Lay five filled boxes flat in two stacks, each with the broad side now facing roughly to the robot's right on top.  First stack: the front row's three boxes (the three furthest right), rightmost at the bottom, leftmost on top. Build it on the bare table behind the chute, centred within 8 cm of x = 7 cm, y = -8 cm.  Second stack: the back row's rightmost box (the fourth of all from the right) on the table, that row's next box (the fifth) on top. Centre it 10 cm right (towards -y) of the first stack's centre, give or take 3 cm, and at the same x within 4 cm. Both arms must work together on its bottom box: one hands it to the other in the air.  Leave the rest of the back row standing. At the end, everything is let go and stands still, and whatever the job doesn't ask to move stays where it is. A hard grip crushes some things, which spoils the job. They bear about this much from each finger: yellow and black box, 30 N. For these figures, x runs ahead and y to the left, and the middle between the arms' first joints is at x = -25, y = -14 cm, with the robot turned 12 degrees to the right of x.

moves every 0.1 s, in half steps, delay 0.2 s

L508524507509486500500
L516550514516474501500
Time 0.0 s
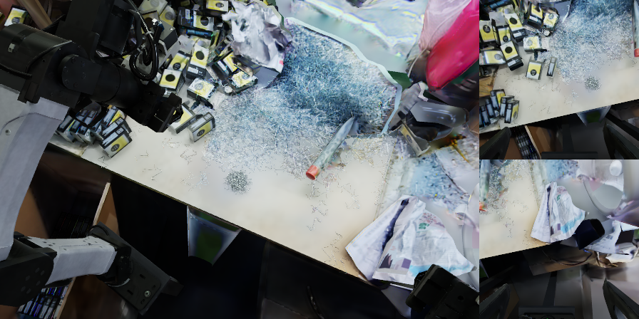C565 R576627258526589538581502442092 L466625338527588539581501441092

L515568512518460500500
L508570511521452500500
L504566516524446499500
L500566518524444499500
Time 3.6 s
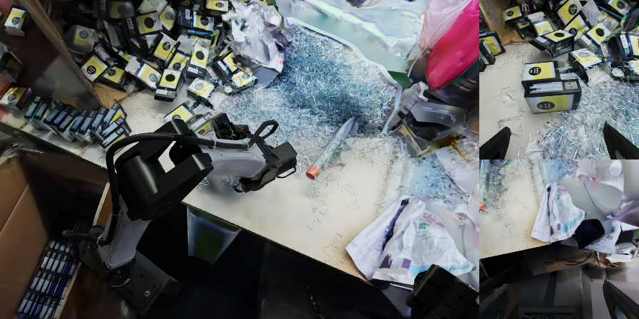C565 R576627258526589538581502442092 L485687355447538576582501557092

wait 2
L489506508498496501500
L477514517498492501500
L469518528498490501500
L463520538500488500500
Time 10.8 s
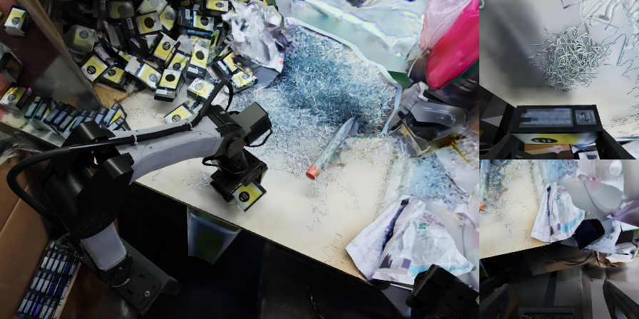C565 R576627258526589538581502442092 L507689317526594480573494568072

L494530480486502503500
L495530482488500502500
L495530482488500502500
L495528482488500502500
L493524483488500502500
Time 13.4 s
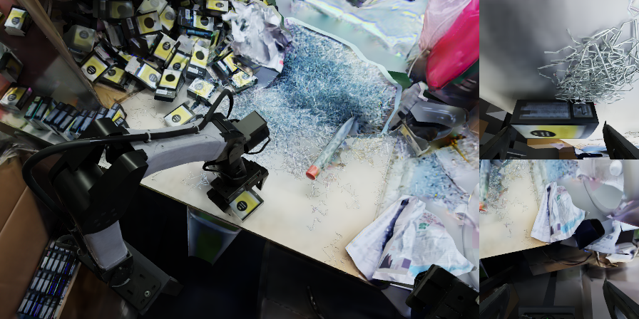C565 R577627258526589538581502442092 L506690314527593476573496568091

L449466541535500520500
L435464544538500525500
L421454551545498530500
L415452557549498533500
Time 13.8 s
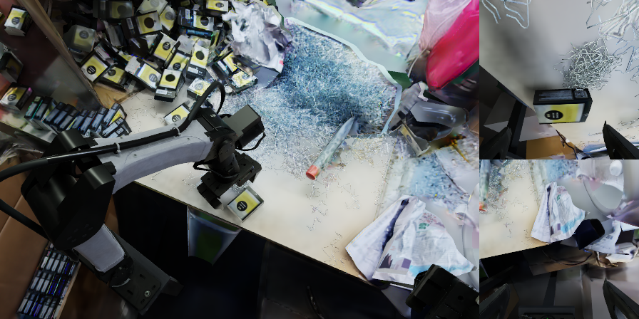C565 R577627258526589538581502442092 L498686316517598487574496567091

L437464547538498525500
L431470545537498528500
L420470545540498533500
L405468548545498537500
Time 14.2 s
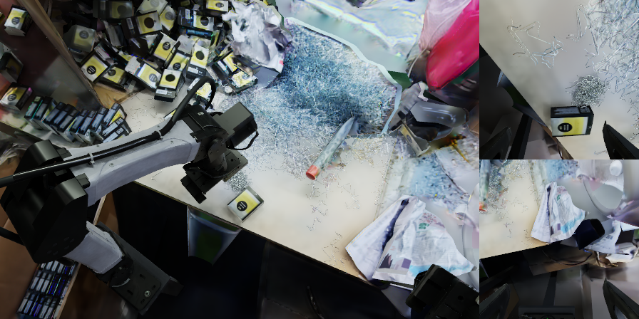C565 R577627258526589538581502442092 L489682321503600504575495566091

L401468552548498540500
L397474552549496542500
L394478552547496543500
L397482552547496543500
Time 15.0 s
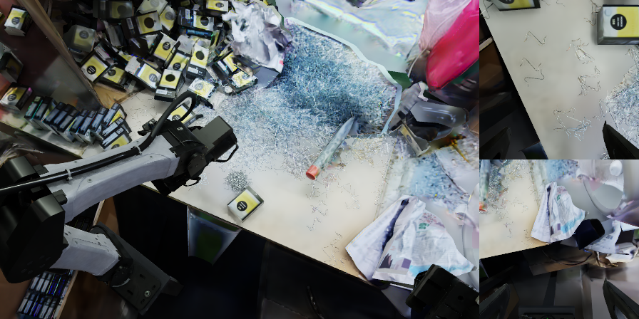C565 R577627258526589538581502442092 L462682332467586539574498567091

L395492546548498547500
L423482534536500538500
L428480527530500539500
L436480529531500533500
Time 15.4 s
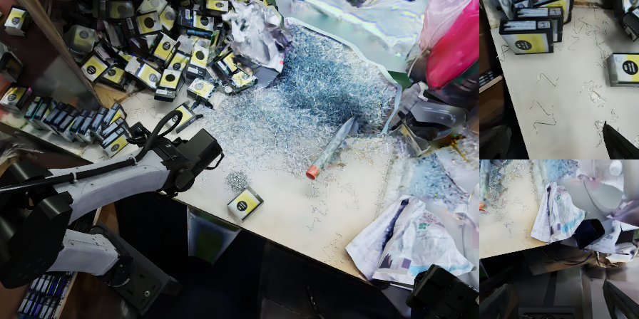C565 R577627258526589538581502442092 L448686338452570554574499567091

L432486525529498534500
L446480513519498531500
L454478511515498528500
L459482513518498525500
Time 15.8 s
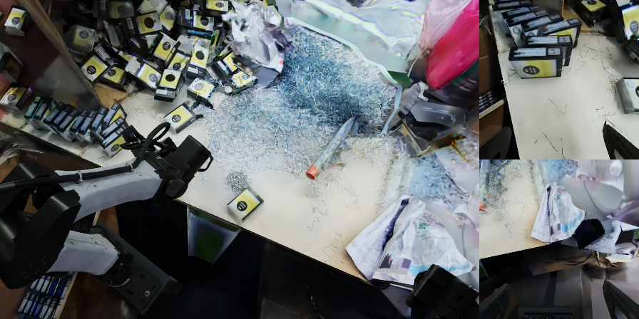C565 R576627258526589538581502442092 L441688341446557562574498567091

L458486511515496524500
L460488505509496525500
L464488505508496523500
L466488504509496522500
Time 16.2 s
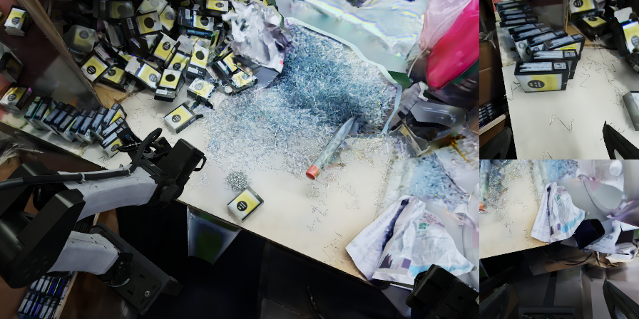C565 R576627258526589538581502442092 L437688344443549566574497567091

L465490503509496520500
L464490501507496521500
L470490498503496519500
L478490496500496518500
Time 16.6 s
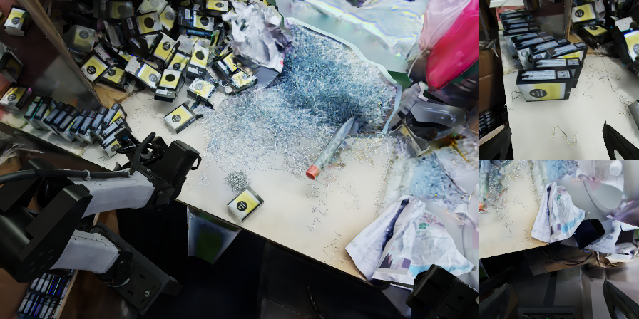C565 R576627258526589538581502442092 L435688345441543568574496567091

L483488498500496513500
L486486499503496510500
L486486499505496509500
L487486498505494509500
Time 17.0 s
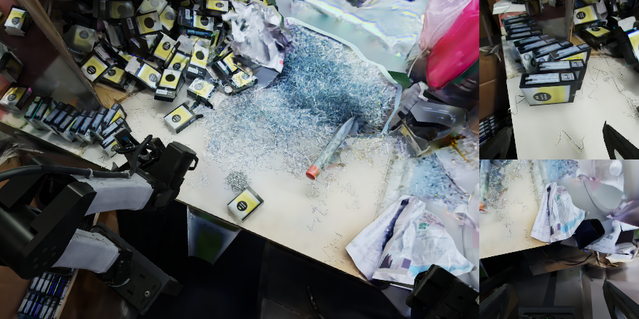C565 R577627258526589538581502442092 L433689345440542568575501566091

L490488498504496507500
L493490499504496503500
L496494502
L499496503
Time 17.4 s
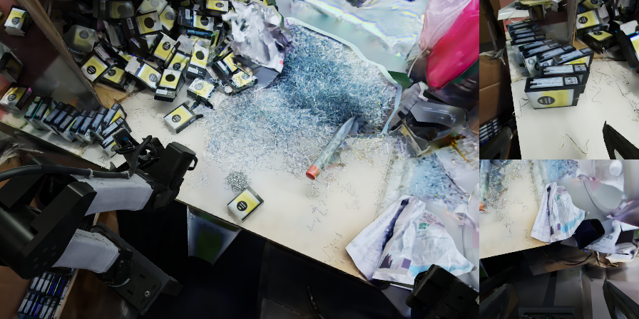C565 R577627258526589538581502442092 L432687345437539567574502568091

L501496502
L503496501
L503498501
L503498501
L504498503
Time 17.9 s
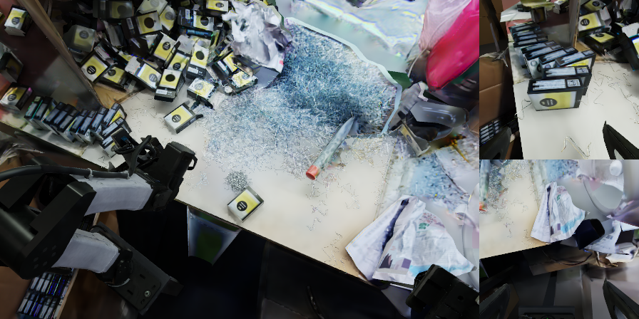C565 R577627258526589538581502442092 L431687344436538567573503568091

L504498503
L504498503
hold
L504498503
L490504515502496499500
L476510527500492500500
L464520530496490502500
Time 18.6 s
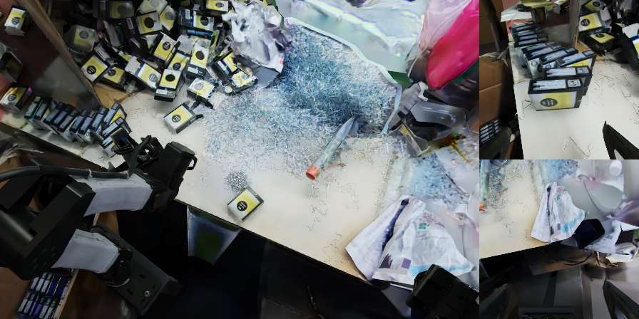C565 R577627258526589538581502442092 L431687345436538567573500569091

L463530529488494507500
L469532528487500505500
L473530526485502506500
L480530522485506506500
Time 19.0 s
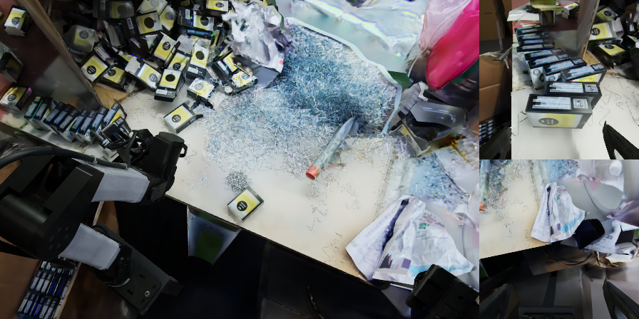C565 R577627258526589538581502442092 L425688351431536563566495575091

L483530520485506506500
L491526514487508505495
L495522507487508505495
L500518504488508504493
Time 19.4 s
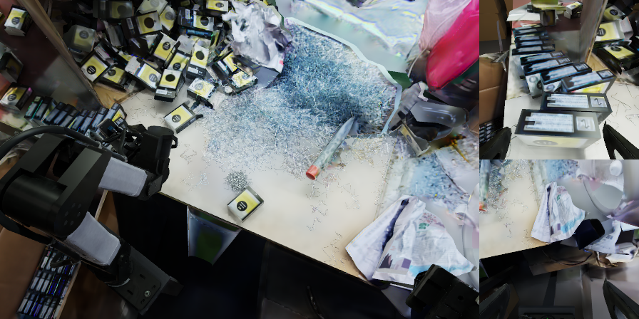C565 R577627258526589538581502442092 L421690354431536562566497575089

L500518500488506502493
L499518498489504501493
L499516498491504500493
L500514500494504501493
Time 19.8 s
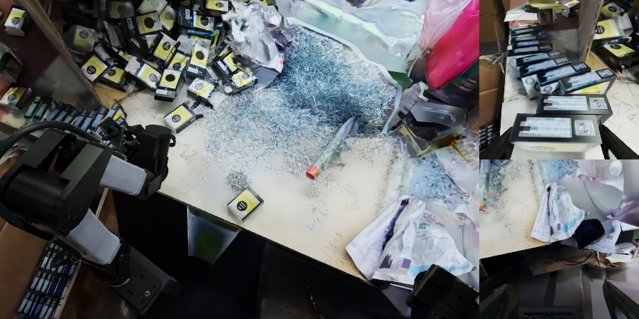C565 R577627258526589538581502442092 L421691354431537563567499574079

L500514500494504501493
L501510497494502501493
L501510497496502500495
L501508497496502500495
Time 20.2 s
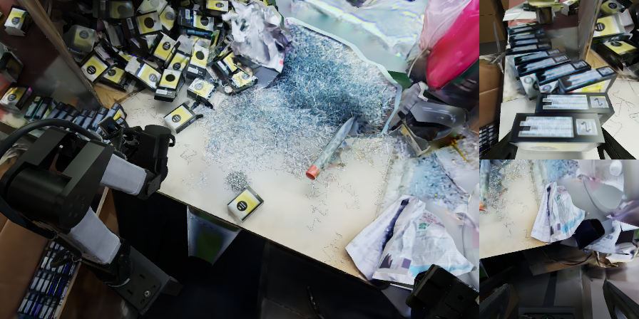C565 R577627258526589538581502442092 L421691355432537563568500574073

L503498494496502500506
L507484492
L515456485
L522430482
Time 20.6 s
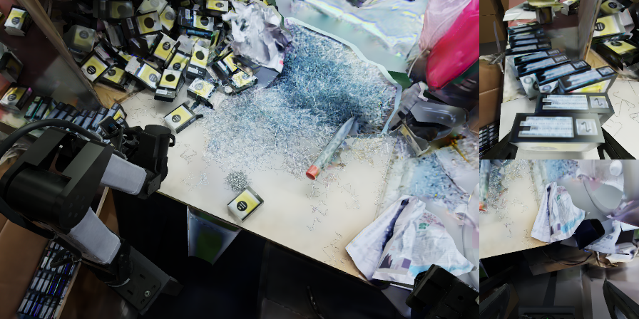C565 R577627258526589538581502442092 L421691354432538562568502573073

L521434493513500495500
L518442513525496491500
L510460515521494493500
L506468511519494497500
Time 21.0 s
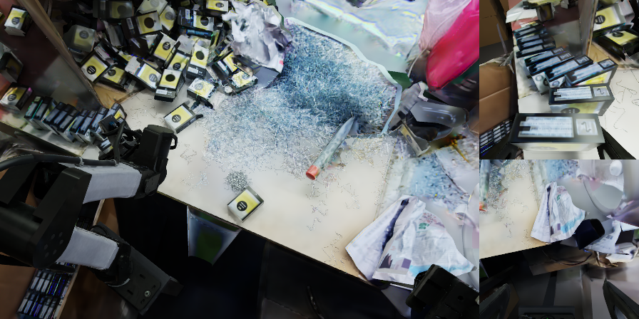C565 R577627258526589538581502442092 L423686350433542561570508571073

L507466512519496497500
L507466512517496498500
L503468510517496498500
L501478506512496501500
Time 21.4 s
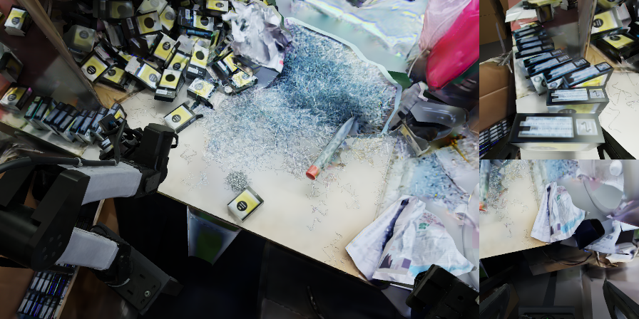C565 R577627258526589538581502442092 L424685351433542561569506572073

L498490501505498502500
L498496501
hold
hold
